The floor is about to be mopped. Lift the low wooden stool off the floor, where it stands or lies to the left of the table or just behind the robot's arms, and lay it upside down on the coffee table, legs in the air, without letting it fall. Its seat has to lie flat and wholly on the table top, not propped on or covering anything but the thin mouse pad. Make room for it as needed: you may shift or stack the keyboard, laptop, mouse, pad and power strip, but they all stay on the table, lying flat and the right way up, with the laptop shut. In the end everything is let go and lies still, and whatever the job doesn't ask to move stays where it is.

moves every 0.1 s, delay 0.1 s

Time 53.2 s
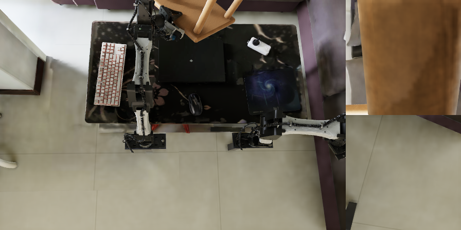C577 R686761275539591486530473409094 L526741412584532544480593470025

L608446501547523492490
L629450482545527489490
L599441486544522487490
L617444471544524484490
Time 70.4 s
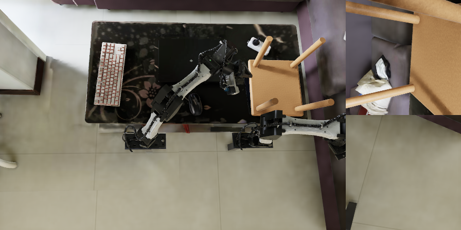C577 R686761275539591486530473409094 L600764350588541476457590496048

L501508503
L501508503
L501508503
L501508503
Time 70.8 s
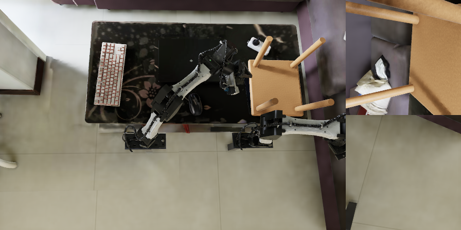C577 R686761275539591486530473409094 L600764350588541476457590496048

L501508503
L501508503
L501508503
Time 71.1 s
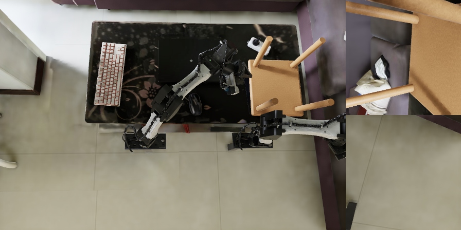C577 R686761275539591486530473409094 L600764350588541476457590496048

done
